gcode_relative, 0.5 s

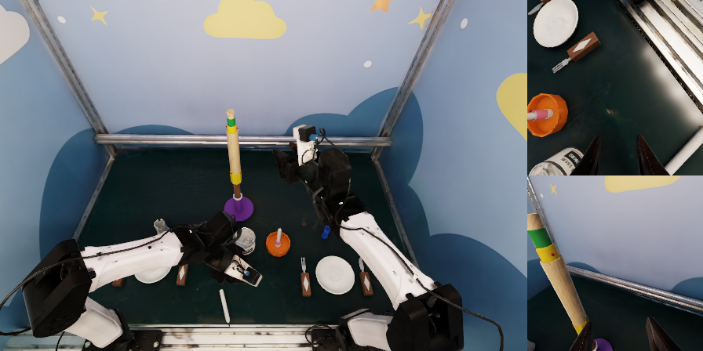R 400 -125 359, 84 53 -10, 52 -85 -9, 49. L 159 -21 100, -11 -59 -80, -83 50 -25, 36. Camera -125 -53 885, 64 -2 -77, -1 -100 2

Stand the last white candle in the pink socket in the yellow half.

T1 G91 G1 X0.0 Y0.0 Z0.0 A0.0 B0.0 C0.0 S49.9
T2 G91 G1 X-34.1 Y16.6 Z-5.2 A15.1 B-8.6 C-12.3 S36.4
